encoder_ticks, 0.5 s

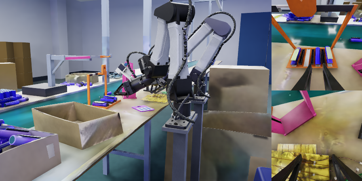R joints -3 63 17 -10 -14 2, 247 -195 22, 55 20 -81, 5 -98 -21, 74. L joints -40 94 23 36 -41 -24, 330 87 58, 90 10 -43, 11 -99 0, 29. Camera -165 1025 258, 39 -90 -18, -92 -39 0
2010,2765,2241,1929,1894,2067,74,1589,3114,2305,2463,1578,1775,29

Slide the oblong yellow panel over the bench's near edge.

2098,2772,2232,1932,1957,2151,74,1589,3114,2305,2463,1578,1775,29
